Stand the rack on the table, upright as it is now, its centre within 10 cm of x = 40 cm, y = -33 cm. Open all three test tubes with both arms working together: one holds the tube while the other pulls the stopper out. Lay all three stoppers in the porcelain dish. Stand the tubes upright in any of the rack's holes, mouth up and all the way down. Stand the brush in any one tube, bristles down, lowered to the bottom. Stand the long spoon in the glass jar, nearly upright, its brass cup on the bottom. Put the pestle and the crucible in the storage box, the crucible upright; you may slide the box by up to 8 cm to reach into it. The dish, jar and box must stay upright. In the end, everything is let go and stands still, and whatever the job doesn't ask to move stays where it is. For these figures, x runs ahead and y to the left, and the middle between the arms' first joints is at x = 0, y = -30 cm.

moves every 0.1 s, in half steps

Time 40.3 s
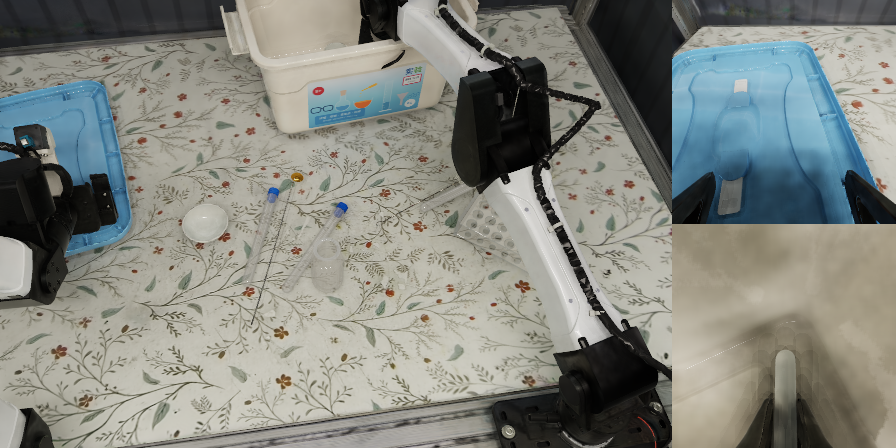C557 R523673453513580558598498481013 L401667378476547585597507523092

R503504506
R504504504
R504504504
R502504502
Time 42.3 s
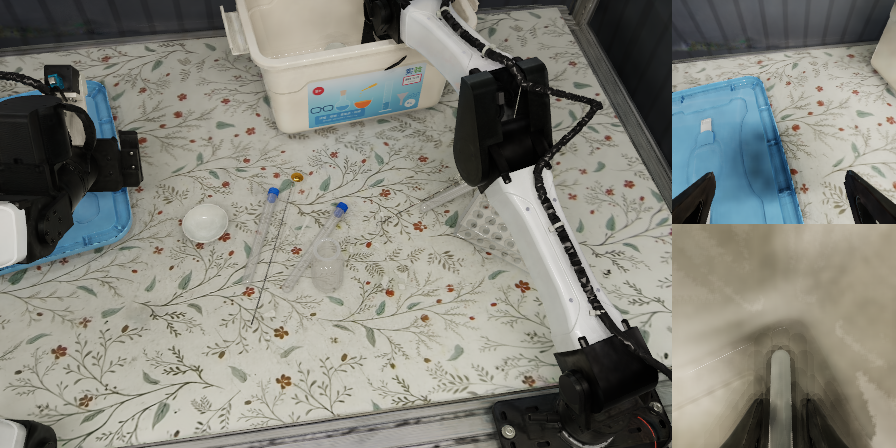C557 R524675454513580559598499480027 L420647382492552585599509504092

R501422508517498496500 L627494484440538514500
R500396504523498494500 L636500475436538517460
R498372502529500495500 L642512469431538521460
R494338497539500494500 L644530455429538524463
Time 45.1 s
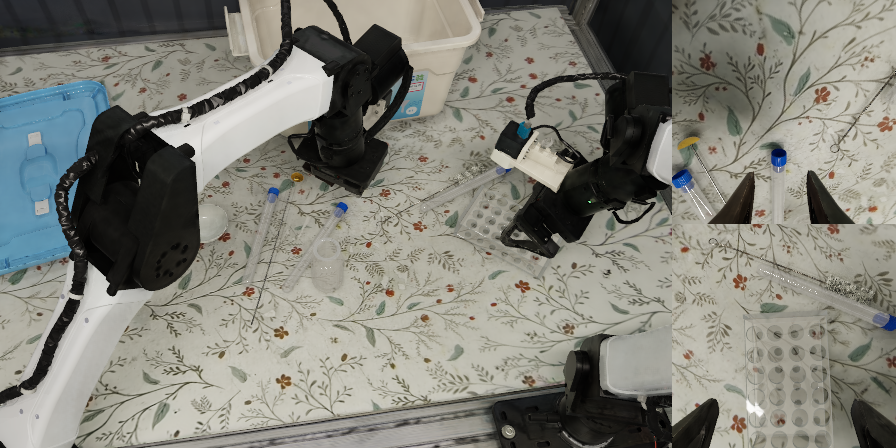C557 R559662359460587527559502581090 L501665374507599515587501450035

R485478508513492507500
R485480504509494507500
R488480503509494507500
R490484503505496507500
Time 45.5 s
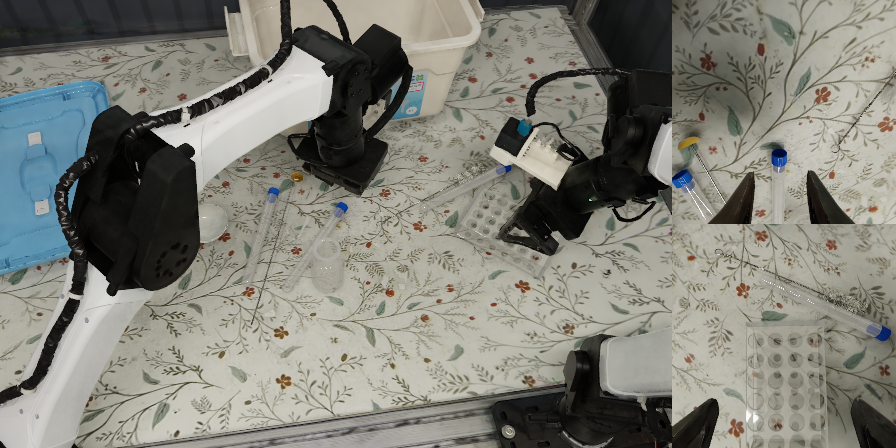C557 R557660360457585530557500582090 L501665374507599515587501450035

R492490501
R496496500
hold
hold
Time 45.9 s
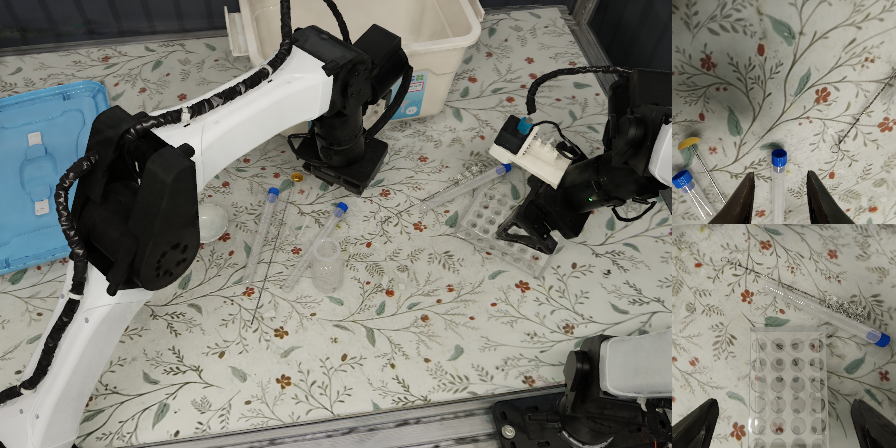C557 R557659360456584530556500583090 L501665374507599515587501450035

hold
hold
L500524502
L499548506502502500500
L498566504
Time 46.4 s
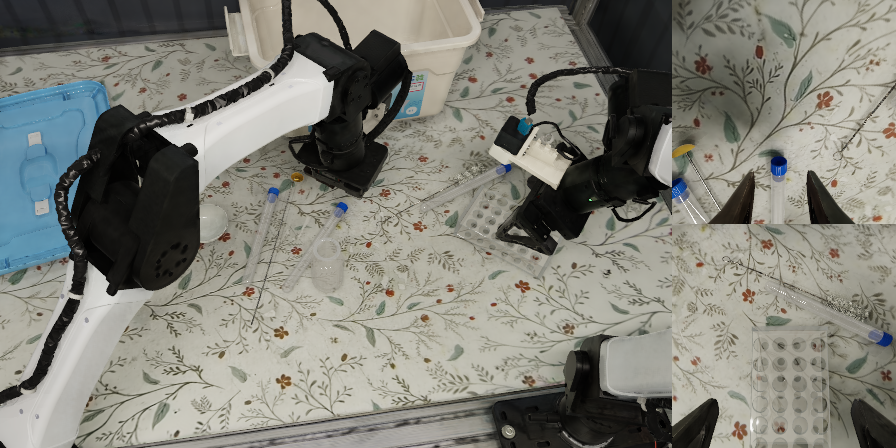C557 R556659360455584530556501583090 L501669374507599515587501450035

L498570502
R501520510506500503500 L501550506
R498542518511500507500 L503536506
R498564514509500507500 L503522506
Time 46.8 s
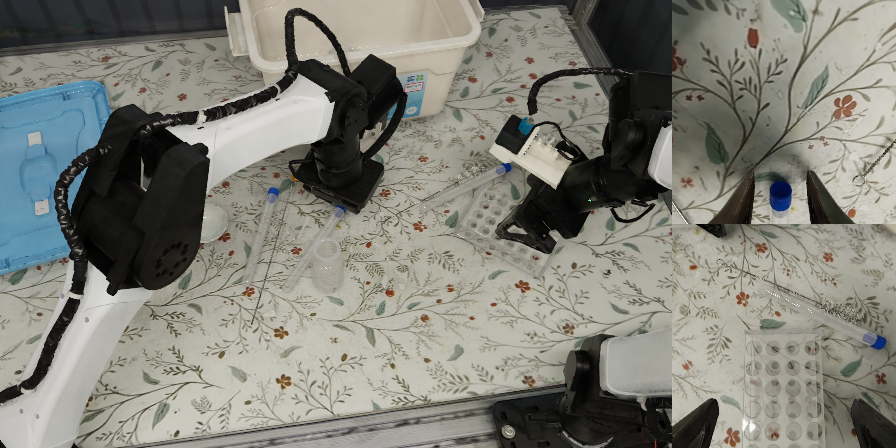C557 R557662361454583532557500582090 L501676374508599515587501451035

R498578504503500506500 L502514502
R497558506 L498512500
R499540508506500503500 L496512498
R499522508506500501500 L494512495
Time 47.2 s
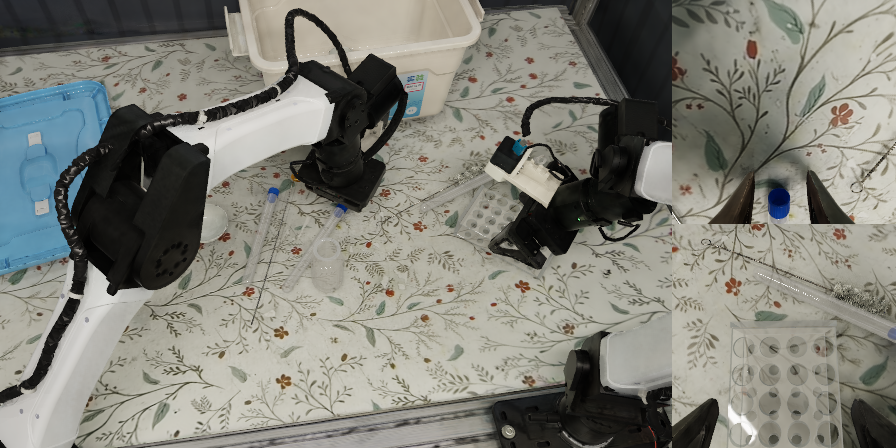C557 R557670362453582532557500582090 L501676375509598517587500451035

R500516502 L494512495
R498514498 L494512495
R497514494 L494508495
R497516492 L496508498
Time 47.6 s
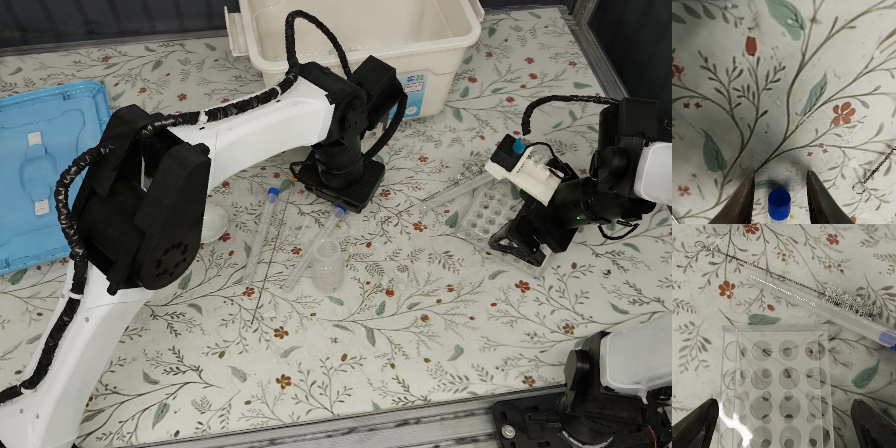C557 R557670363453582534557498582090 L501677375509598516587501450035

R497516490 L496508498
R497514492 L496508498498500504465
R498508496 L496508498498500504465
L499508494498502502487
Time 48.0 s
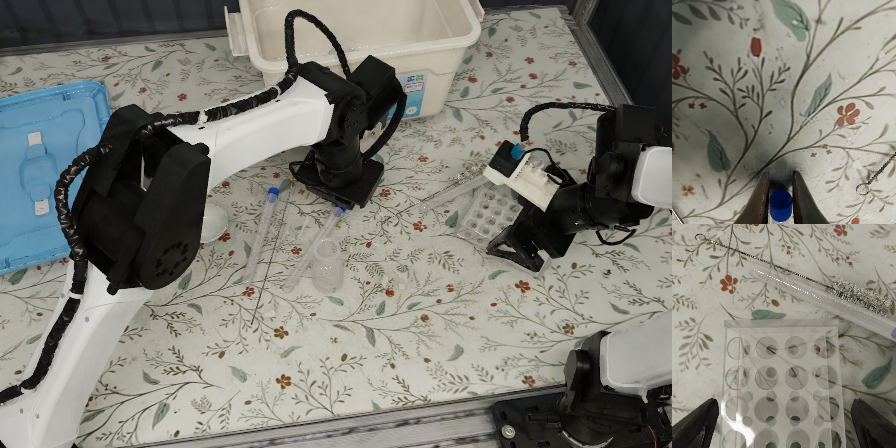C557 R556671362453582533557500582090 L501677375508598517587501451014

L499508494496502502487
L499508494496502502487
L499482492
L497456490
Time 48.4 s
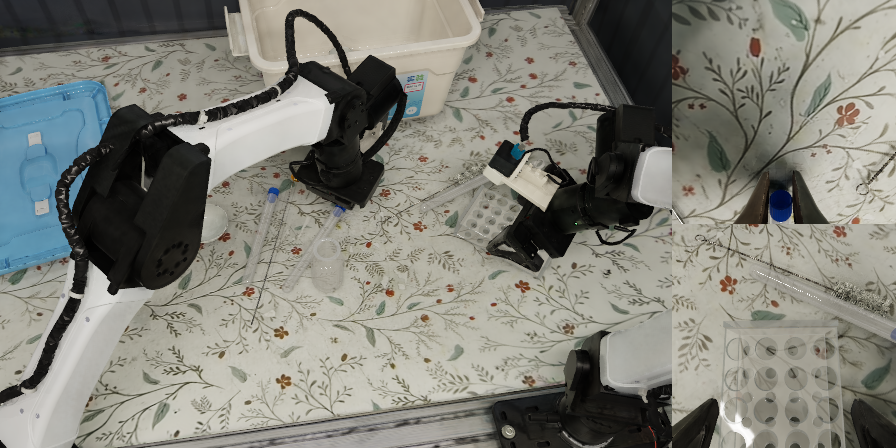C557 R556671362453582533557500582090 L501677375507598516587502450014

L496412483498512498490
L496370477501522490490
R500500498500500500470 L501346488510528467490
R500500498500500500470 L506322503520530446490
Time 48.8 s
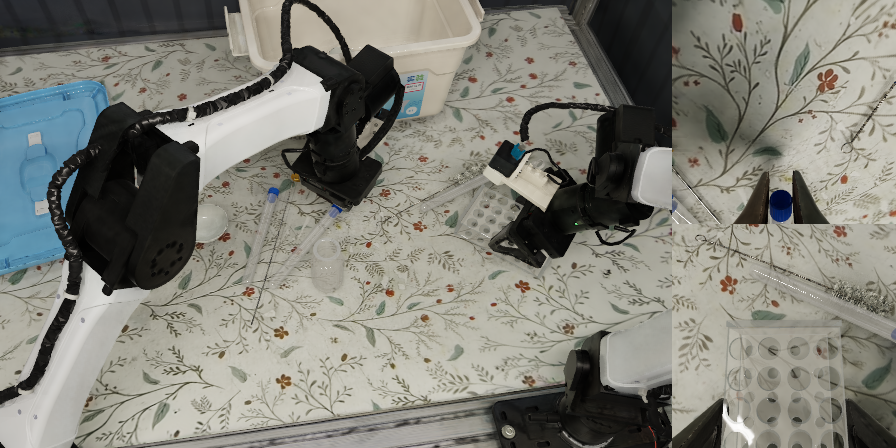C557 R556671362453582533557500582076 L499669371511599510582496442014

R500500498500500500485 L507324525532528429490
R500500498500498500486 L517344546539526420490
R500500498500498500486 L526368553545526418490
R500500498500498500486 L534380554549528419490
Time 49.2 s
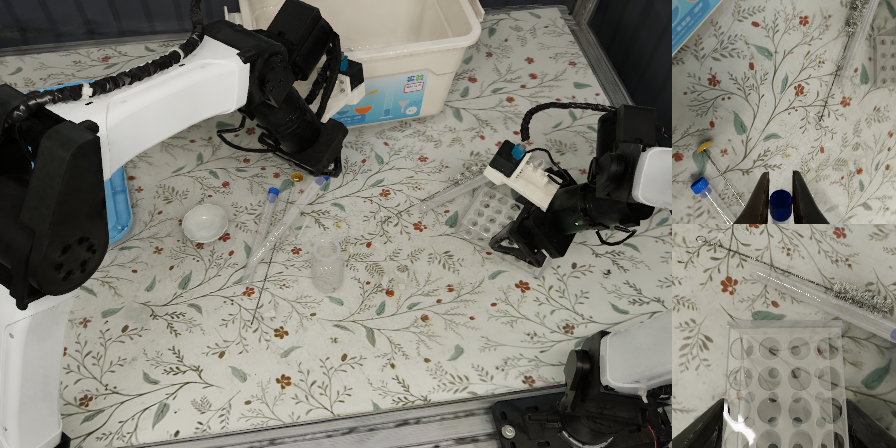C557 R556671362452581533557500582075 L496656375542589516573478435014

R500474496496502500490 L531372550557530420490
R503448494494506499490 L525350547565530417490
R496412518486526496490 L514332538573532418490
R491386547483548492490 L505322531579534420490
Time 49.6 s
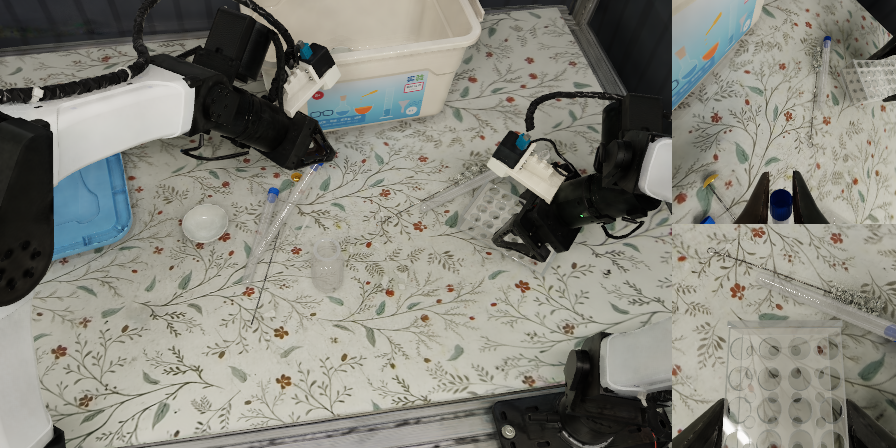C557 R556665362454583532561503579075 L494650379569568525559468425014

R463384566479566488490 L494322513585536425490
R438398566475580487490 L484324496588538429490
R420420552477592489490 L473332471592542436490
R416436549481600490490 L467334452595544440490
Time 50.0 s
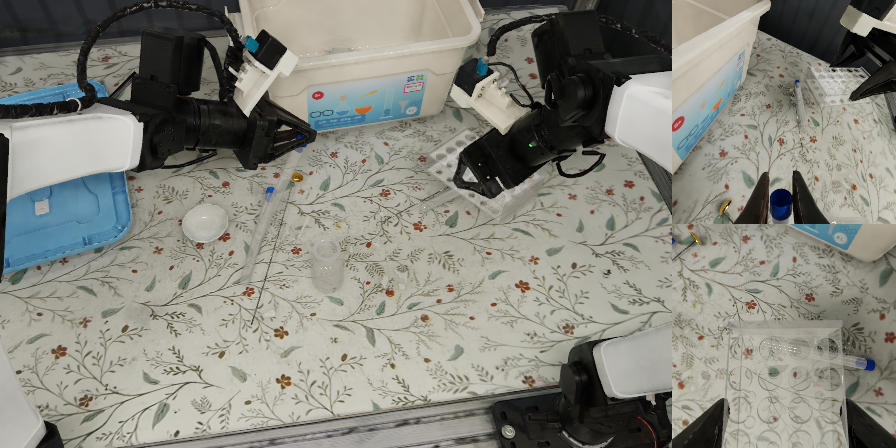C557 R541649371467588534579506561075 L488641378587539529541475412014

R413456543487606489490 L457344429598546448490
R409464542497608488490 L453356410600548455490
R409476540509608489490 L449376392599548463490
R411482541521608490490 L451396382596546470490
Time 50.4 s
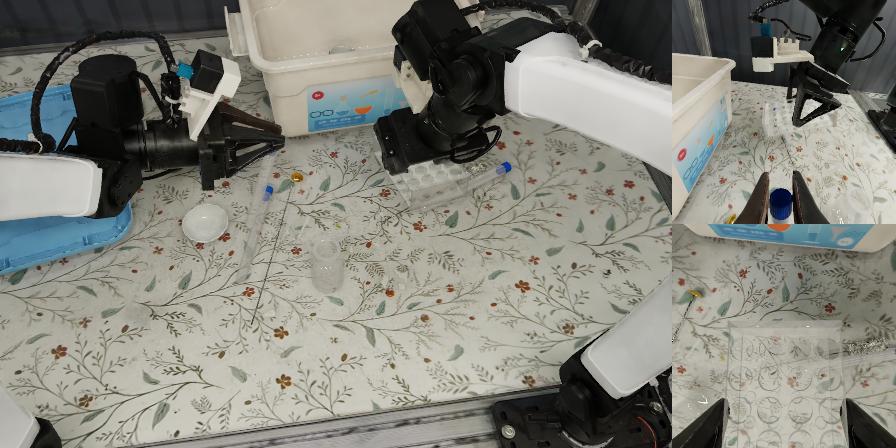C557 R521648373488593535596503526075 L479633368597512522522496403014

R422494548529606491490 L458420385583542477490
R428502554537602494490 L467434394574538484490
R444514566541598496490 L485452416554530488490
R456520572544594499490 L495468435537526492490
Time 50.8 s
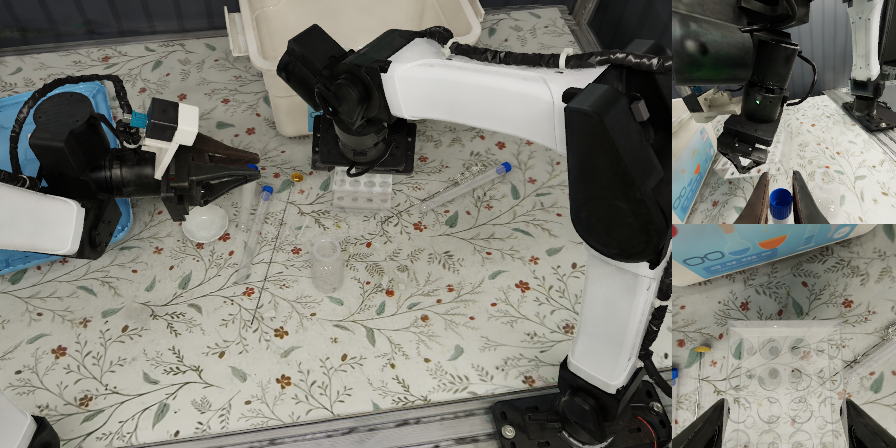C557 R506656378510590542599496485075 L474630355600500508507518402014

R476524570540578498490 L501470458527516495490
R487526565538562498490 L501474474519510496490
R501522546530542497490 L500474482514506498490
R502520534526526499490 L500476486512504497490
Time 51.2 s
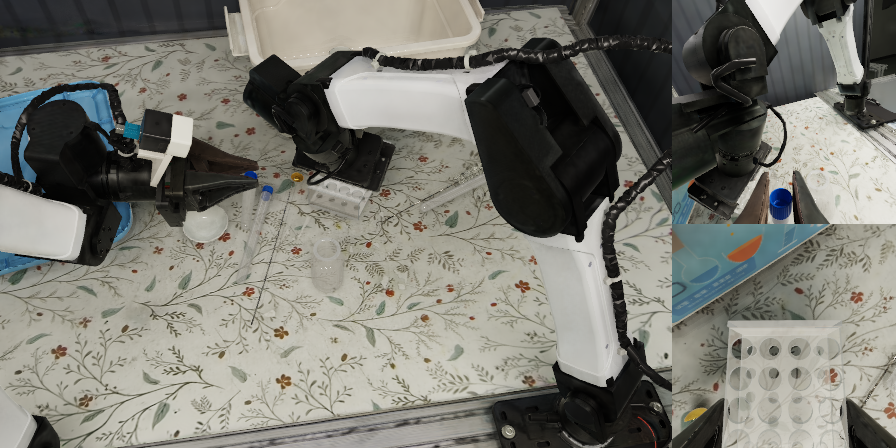C557 R504666384524587544591495459075 L474629352600499503503523403014

R499500528524516499490 L499478490512502497490
R499488524524510499490 L499478490510502497490
R502484520521508496490 L499482492510502499490
R504484519519506494490 L499484494506500499490
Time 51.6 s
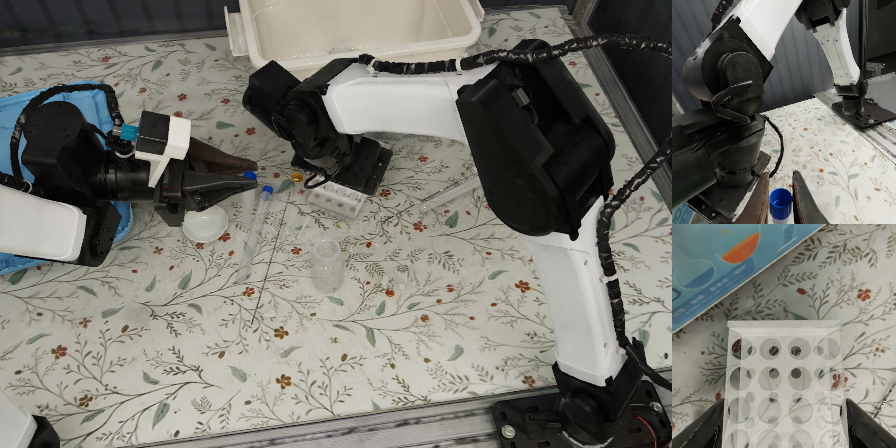C557 R503668385523586545590498456075 L474628351600498501501525403014

R504482517517506494490 L500488496
R504482517517506494490 L500490496
R504482515515506494490 L500494500
R503486512513504495490
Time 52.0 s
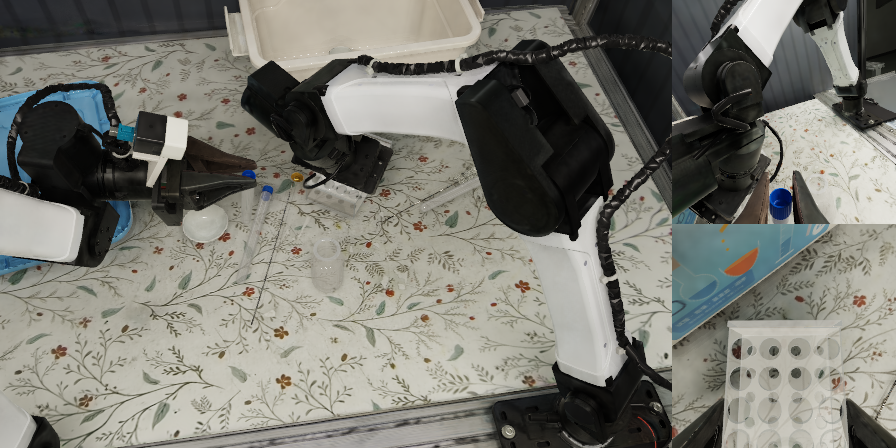C557 R504667386526584548589499455075 L474627350600498501502527404014

R501488510508502497490
R499492508506500499490
R499494506
R498496504
